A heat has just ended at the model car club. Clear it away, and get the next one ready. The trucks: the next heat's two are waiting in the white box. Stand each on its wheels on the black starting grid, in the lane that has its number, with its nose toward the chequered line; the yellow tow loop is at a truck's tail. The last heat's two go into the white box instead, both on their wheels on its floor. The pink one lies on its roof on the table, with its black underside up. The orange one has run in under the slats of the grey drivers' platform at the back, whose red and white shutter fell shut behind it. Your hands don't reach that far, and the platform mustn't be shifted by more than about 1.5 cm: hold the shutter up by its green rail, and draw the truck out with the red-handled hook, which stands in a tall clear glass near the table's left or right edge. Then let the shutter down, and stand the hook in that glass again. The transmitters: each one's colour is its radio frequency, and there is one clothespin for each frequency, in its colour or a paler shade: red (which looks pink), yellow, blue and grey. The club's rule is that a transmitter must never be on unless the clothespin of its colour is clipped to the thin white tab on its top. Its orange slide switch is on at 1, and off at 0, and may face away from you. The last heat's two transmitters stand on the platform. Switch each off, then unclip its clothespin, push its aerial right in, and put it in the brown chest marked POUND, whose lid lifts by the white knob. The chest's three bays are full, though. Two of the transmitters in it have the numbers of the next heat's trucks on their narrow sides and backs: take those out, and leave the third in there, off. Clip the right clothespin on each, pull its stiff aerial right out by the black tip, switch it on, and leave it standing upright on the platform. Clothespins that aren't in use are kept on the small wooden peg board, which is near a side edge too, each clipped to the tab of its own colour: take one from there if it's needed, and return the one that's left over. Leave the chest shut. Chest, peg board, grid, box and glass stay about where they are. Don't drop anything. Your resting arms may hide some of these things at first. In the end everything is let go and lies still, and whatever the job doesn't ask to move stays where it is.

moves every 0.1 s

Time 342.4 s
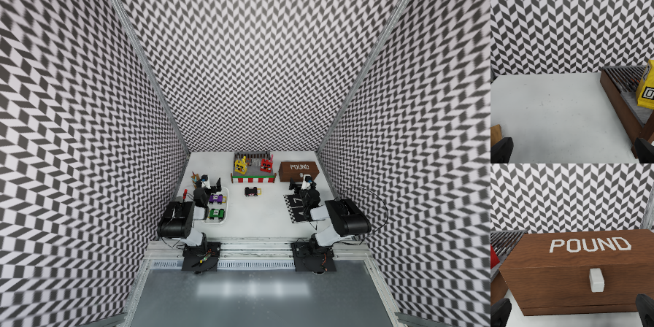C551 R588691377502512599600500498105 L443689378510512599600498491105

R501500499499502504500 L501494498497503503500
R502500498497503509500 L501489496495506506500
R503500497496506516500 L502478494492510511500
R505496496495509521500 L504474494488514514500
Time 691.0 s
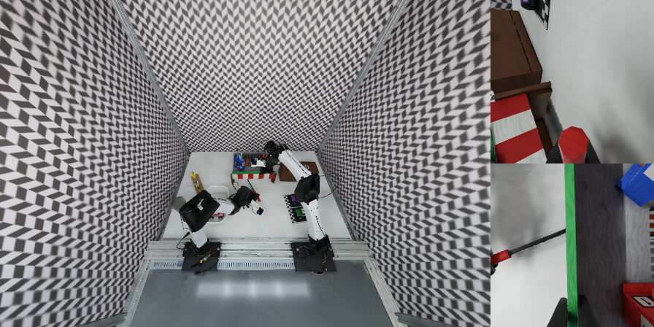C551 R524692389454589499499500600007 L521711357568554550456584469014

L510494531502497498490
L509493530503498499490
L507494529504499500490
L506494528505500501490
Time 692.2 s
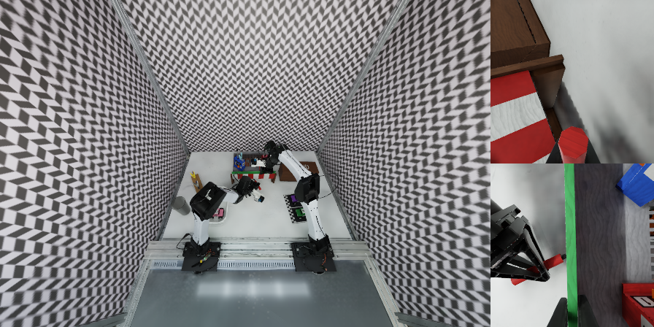C551 R524692389454589499499500600007 L523711378565550557456586475014

L503498508
L504498508
L504498511
L504498512
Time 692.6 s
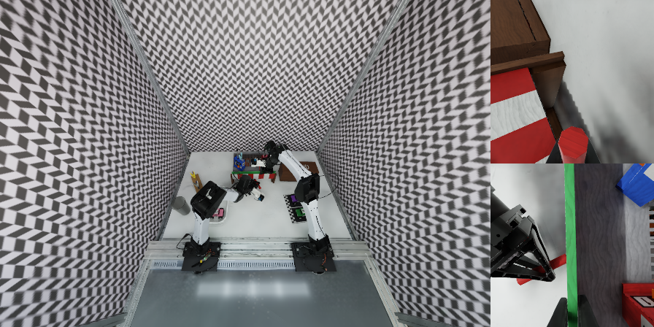C551 R524692389454589499499500600007 L523711380565550557456586475014

L503498509
L503498505
L504497502
L504497502
L504497503
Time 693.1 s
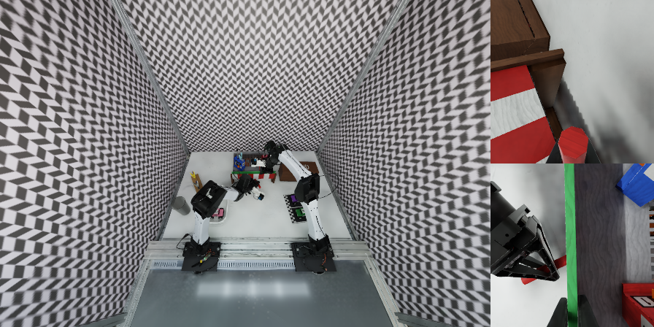C551 R524692389454589499499500600007 L523711381565550557456586475014

L504497503
L503497502
L502497502
L502497502
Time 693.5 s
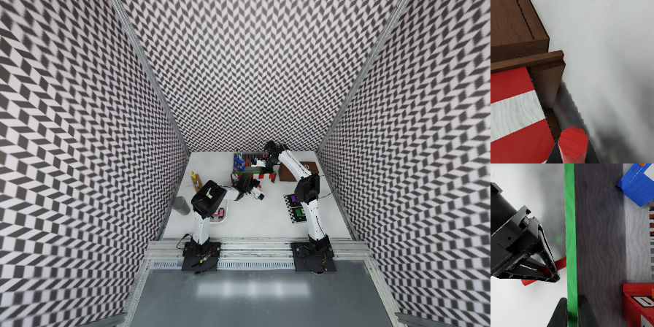C551 R524692389454589499499500600007 L523711381565551556455586474014

L502497502
L501497503
L501496503
L500497503
L501497502
L500497502
L501496502
L500497503500500499490
L500497503499500498490
L500498503497500497490
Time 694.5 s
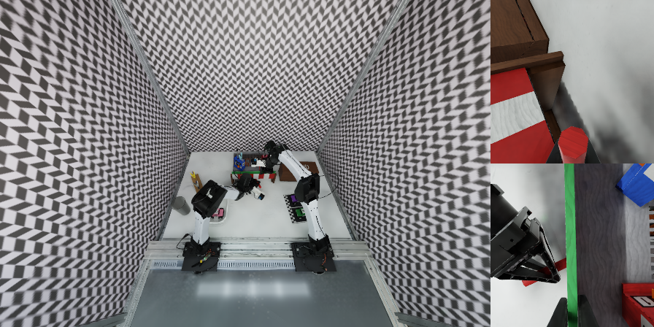C551 R524692389454589499499500600007 L524711381566551555455585474014

L499498503495500496490
L499500503493500495490
L498501502491500495490
L498501502491499495490
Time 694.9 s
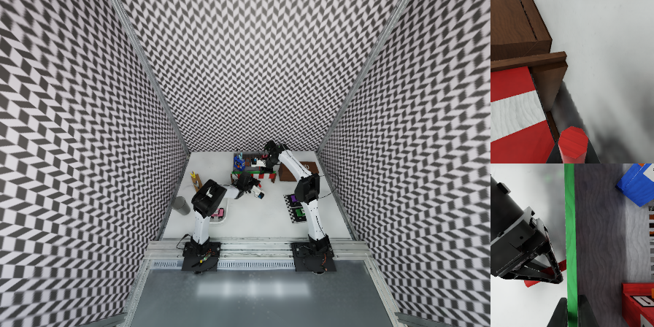C551 R524691389454589499499500600007 L524711382568552552458586470014

L497502503490499496490
L497503503492498497490
L496503503494498498490
L496503501496498499490
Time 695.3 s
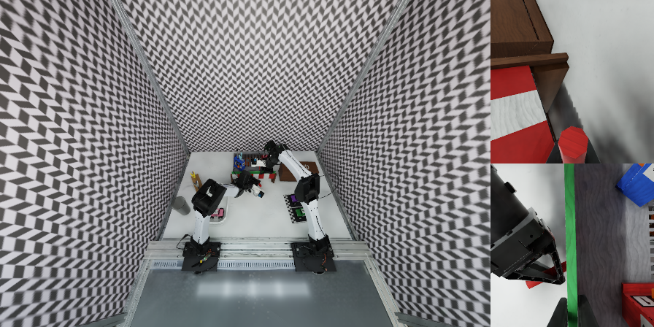C551 R524691389454589499499500600007 L524711383569552550459585467014

L496503500496498499490
L496502489496498499490
L496502479496498499490
L496502468495498498490
L494501460495498499490
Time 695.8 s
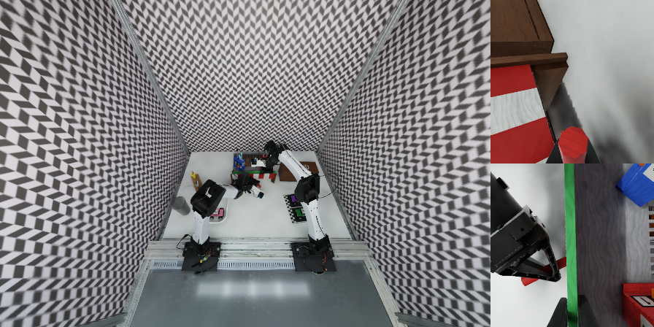C551 R524691389454589499499500600007 L523710380569551551461586466014

L497502456495499500490
L498502455495500500490
L497503457495499500490
L495503458495499500490
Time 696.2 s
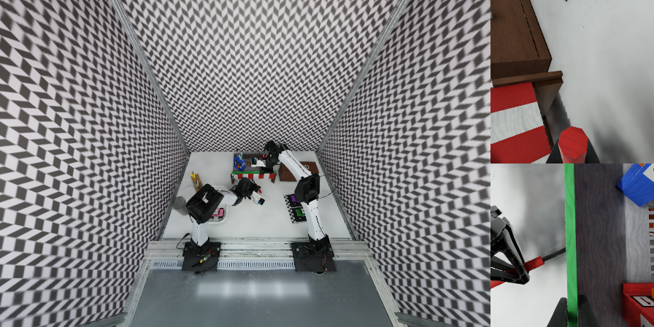C551 R524691389454589499499500600007 L524710368570552549462585465014

L495503458495499500490
L495504458496499500490
L495504457496499500490
L495503456496499500490
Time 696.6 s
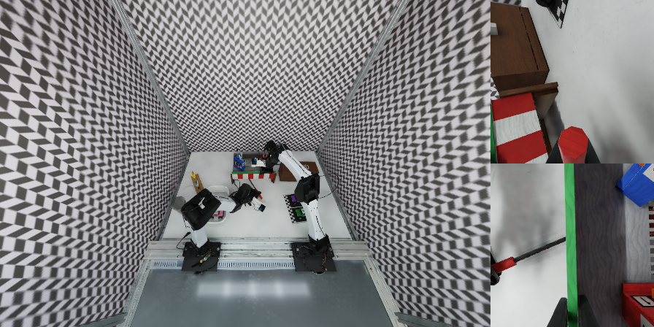C551 R524691389454589499499500600007 L524709358570552549462585464014

L494503455495498500490
L494502455495498500490
L493502454495498500490
L492502454495498501490
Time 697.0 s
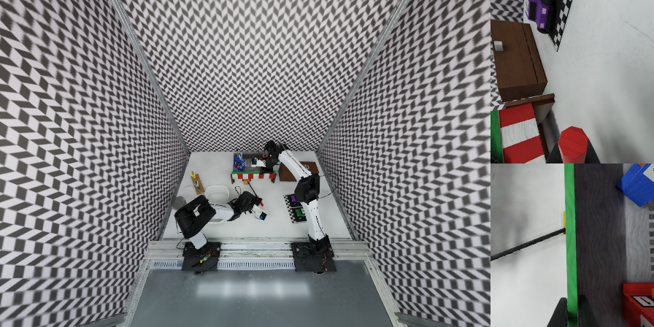C551 R524691389454589499499500600007 L524708345571552547463585462014

L491503453495498501490
L490504453495498501490
L488508452494497502490
L486510453493497503490
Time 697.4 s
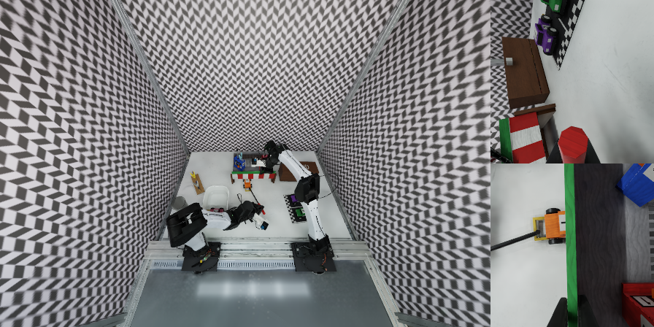C551 R524691389454589499499500600007 L526704331574550545466586462014

L486511460494497504490
L484513467494496505490
L484515475495496505490
L483517479496496506490
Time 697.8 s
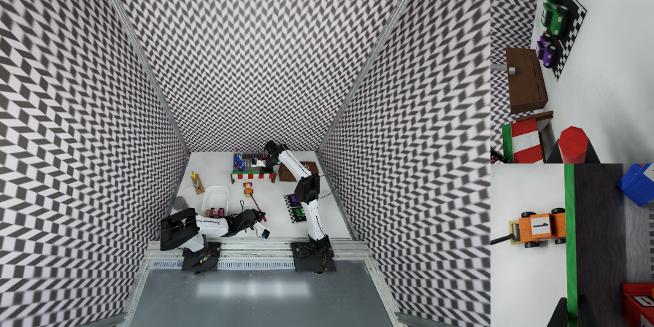C551 R524692389454589499499500600007 L527703321575550544467585459014

L483518482497496506490
L483518483497497506490
L483515491497497506490
L483513499497498506490
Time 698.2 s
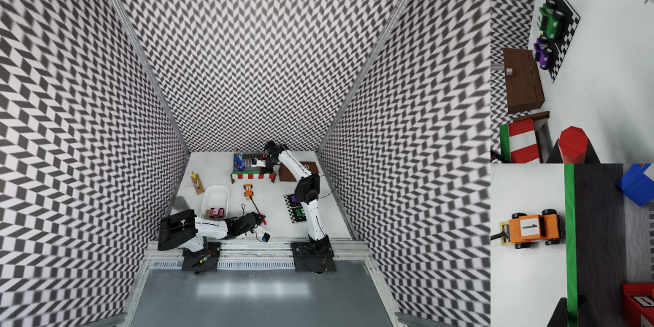C551 R524692389454589499499500600007 L526703318574551544467585458014

L484510503498498505490
L486508502498499505490
L488505500498500505490
L490502497498501505490
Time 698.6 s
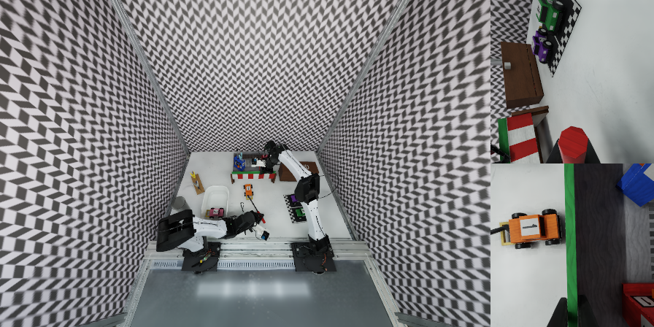C551 R524692389454589499499500600007 L524703320572552546467584457014

L492499496499501504490
L493497496499501504490
L493497496499501504490
L492498497499501505490
